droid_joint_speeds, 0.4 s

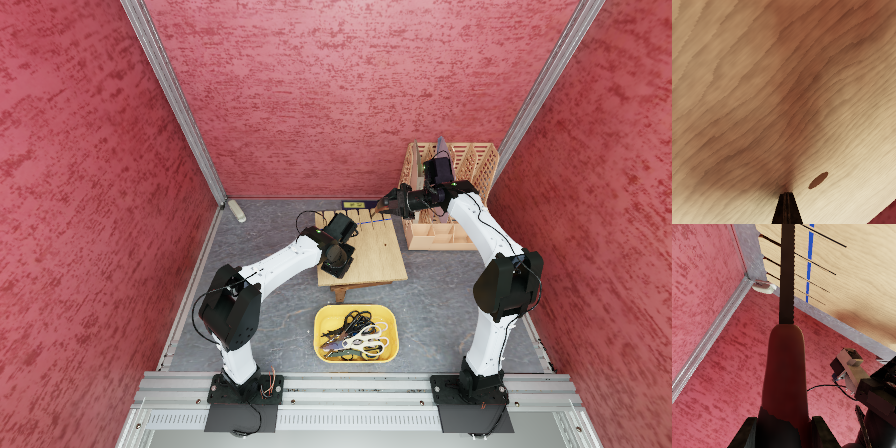R joints 11 113 109 -48 -51 100, 447 -79 274, 23 84 -50, -85 -7 -52, 29. L joints -38 102 81 -45 4 -96, 323 28 134, 27 -32 -91, 77 -49 40, 0. Camera -121 62 885, 63 0 -77, 0 -100 0

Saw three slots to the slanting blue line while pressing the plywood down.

[0.02, -0.13, 0.17, -0.29, 0.02, 0.04, 1.00, 0.00, 0.00, 0.00, 0.00, 0.00, 0.00, 1.00]
